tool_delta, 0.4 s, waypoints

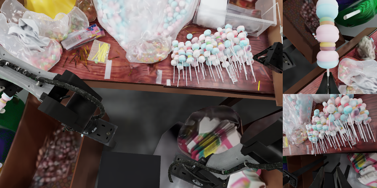R 381 573 331, -29 82 49, 88 43 -21, 22. L -419 620 247, -28 96 1, -74 -22 63, 3. Camera 814, 0 94 34, 100 0 0

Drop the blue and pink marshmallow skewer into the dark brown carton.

R500500500500500500501 L500499501501500500501
